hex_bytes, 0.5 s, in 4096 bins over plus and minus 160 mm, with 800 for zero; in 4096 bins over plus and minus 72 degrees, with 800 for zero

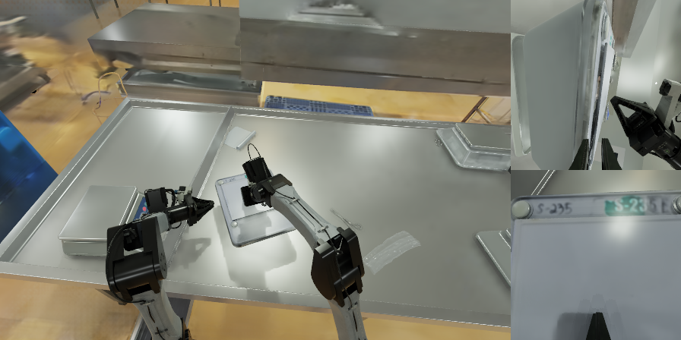R 6 699 513, -20 83 52, 95 3 32, 0. L -144 716 482, 87 20 46, 14 -98 16, 13. Camera 851, 2 74 68, 100 -2 0

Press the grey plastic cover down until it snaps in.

7827D18F681E88F814FFF7FD8018058047FF804DAE
